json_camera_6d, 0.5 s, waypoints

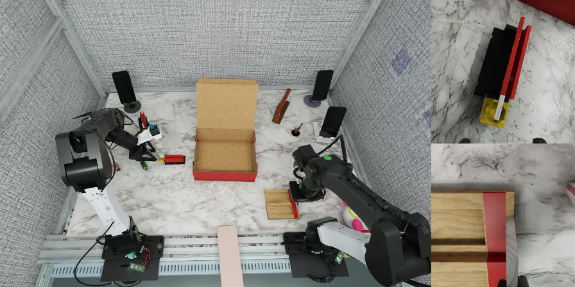R 297 200 830, 0 56 83, 100 -2 1, 6. L -246 43 916, 62 44 65, 26 67 -70, 43. Camera 856, 0 -55 -84
{"right": {"position": [0.297, 0.200, 0.830], "rotation": [-0.020, -0.826, 0.563, 1.000, -0.018, 0.009], "gripper": 0.006}, "left": {"position": [-0.246, 0.043, 0.916], "rotation": [0.743, -0.601, -0.295, 0.262, 0.666, -0.698], "gripper": 0.043}}

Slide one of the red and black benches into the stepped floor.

{"right": {"position": [0.297, 0.198, 0.832], "rotation": [-0.019, -0.834, 0.551, 1.000, -0.019, 0.006], "gripper": 0.000}, "left": {"position": [-0.243, 0.043, 0.923], "rotation": [0.706, -0.397, -0.586, 0.014, 0.836, -0.549], "gripper": 0.044}}
